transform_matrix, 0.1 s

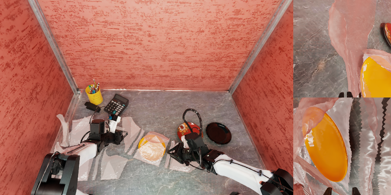R 245 -73 63, 31 63 -71, -33 -63 -70, 23. L 349 169 81, 50 -69 -52, -44 -72 54, 4. Camera -64 66 870, 65 -1 -76, 0 -100 2
right matrix: 0.892 -0.332 0.306 0.245 -0.452 -0.632 0.629 -0.073 -0.015 -0.700 -0.714 0.063; gripper: 0.023
left matrix: 0.749 -0.437 0.498 0.349 0.043 -0.719 -0.694 0.169 0.661 0.541 -0.519 0.081; gripper: 0.004

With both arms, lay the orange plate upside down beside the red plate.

right matrix: 0.896 -0.319 0.308 0.247 -0.443 -0.643 0.624 -0.074 -0.001 -0.696 -0.718 0.053; gripper: 0.024
left matrix: 0.749 -0.437 0.499 0.349 0.042 -0.719 -0.694 0.169 0.661 0.541 -0.520 0.081; gripper: 0.000
